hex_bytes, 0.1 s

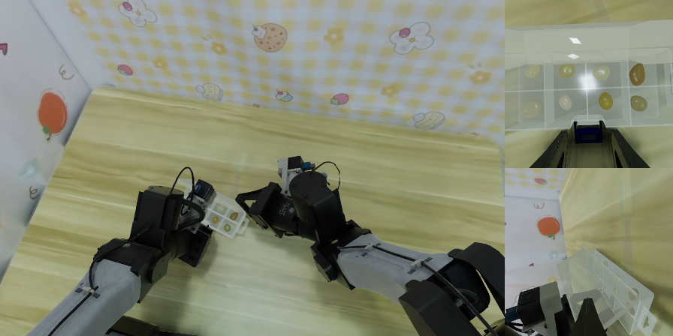R -54 647 226, -80 42 43, 37 91 -20, 0. L -146 709 182, 23 88 41, 88 -1 -48, 43. Camera 723, -5 91 41, 100 5 0

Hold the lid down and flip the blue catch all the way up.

800800800800800800FFF8008008008008008008A7
